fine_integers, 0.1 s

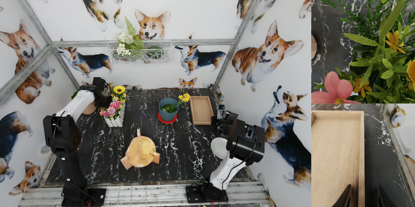R 434 -479 26, 79 -5 -61, -6 -100 1, 40. L 499 262 119, 39 0 -92, 2 -100 1, 40. Camera -60 -50 794, 64 -1 -77, -2 -100 0
43405,-47873,2582,27809,-766,13783,3978,49924,26208,11866,30734,332,6241,3955

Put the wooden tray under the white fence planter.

43704,-47729,2493,27851,-882,13652,4010,49557,26317,9730,30894,325,5584,3964
